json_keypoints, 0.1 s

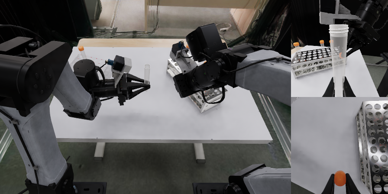R 304 -100 133, 46 22 -86, 44 -90 1, 20. L 305 13 138, 13 -99 -1, -99 -13 2, 14. Camera -56 16 567, 59 0 -81, 0 -100 1
{"right": {"points": [248.4, -125.8, 236.0, 295.2, -81.6, 132.8, 312.7, -117.5, 133.0]}, "left": {"points": [289.4, 131.9, 139.4, 287.9, 10.7, 138.6, 321.2, 15.0, 138.0]}}

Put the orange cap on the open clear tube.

{"right": {"points": [253.2, -126.9, 262.3, 293.0, -72.0, 162.2, 311.9, -93.2, 162.2]}, "left": {"points": [294.2, 116.3, 137.0, 291.2, -4.1, 136.0, 311.1, -2.9, 135.8]}}
